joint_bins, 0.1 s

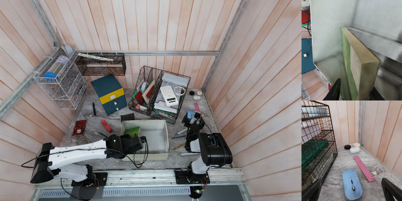R joints -2 90 11 73 19 4, 357 -371 122, 93 -35 -10, -35 -93 -5, 97. L joints -72 79 62 -59 -37 9, 178 77 150, 62 0 -78, -76 -22 -61, 39. Camera -120 -55 886, 63 -1 -77, -2 -100 0

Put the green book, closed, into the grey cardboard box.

128 128 128 128 128 128 255 134 127 126 130 140 135 144
